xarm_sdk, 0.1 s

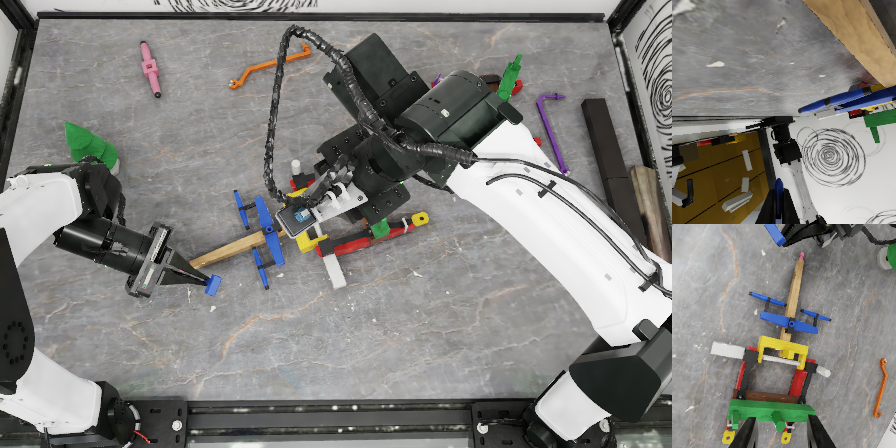R 260 -2 246, 5 44 -89, 77 55 32, 31. L 202 182 94, -22 -82 -52, 90 -39 22, 4. Camera -7 5 853, 36 -2 -93, -1 -100 2
right.set_servo_cartesian([260.4, -1.8, 245.7, 160.5, -18.4, 132.2])
right.set_gripper_position(283)
left.set_servo_cartesian([201.7, 182.1, 94.2, 156.9, 55.5, 47.4])
left.set_gripper_position(33)

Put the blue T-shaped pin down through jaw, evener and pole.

right.set_servo_cartesian([222.1, 67.8, 223.0, 160.1, -12.7, 156.8])
right.set_gripper_position(280)
left.set_servo_cartesian([204.3, 141.9, 124.5, 138.5, 63.7, 29.1])
left.set_gripper_position(0)
